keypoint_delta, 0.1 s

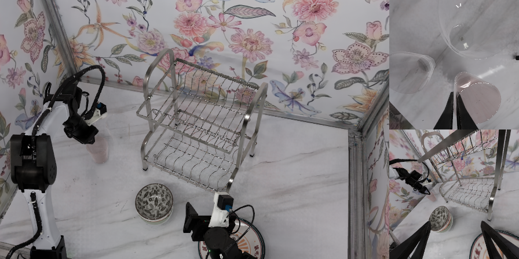R 25 985 465, -27 26 93, 91 37 16, 88. L -361 1122 782, 20 97 13, 79 -8 -60, 5. Camera 1204, 0 80 59, 100 0 0

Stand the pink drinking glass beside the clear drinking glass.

R501504499499503502509505499 L500500500496500502504500496
